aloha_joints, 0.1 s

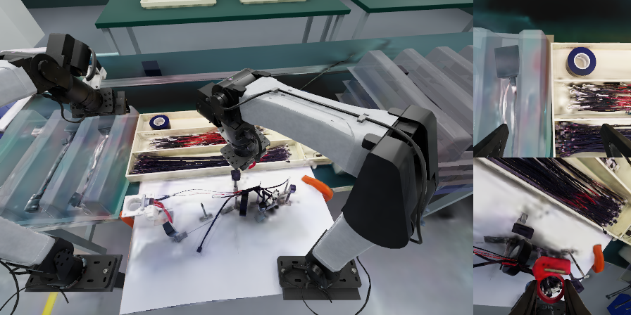R joints 44 94 83 -79 14 9, 238 -139 180, 16 -18 -97, 55 -80 24, 29. L joints -8 92 81 -48 -7 -12, 405 273 211, 52 5 -85, 10 -99 0, 94. Camera -72 -104 626, 59 0 -81, 0 -100 0
[-0.146, 1.612, 1.416, -0.844, -0.126, -0.217, 1.00, 0.763, 1.647, 1.452, -1.385, 0.246, 0.149, 0.30]

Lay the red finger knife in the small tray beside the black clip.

[-0.146, 1.612, 1.416, -0.844, -0.126, -0.217, 1.00, 0.527, 1.749, 1.589, -1.431, 0.104, -0.382, 0.15]
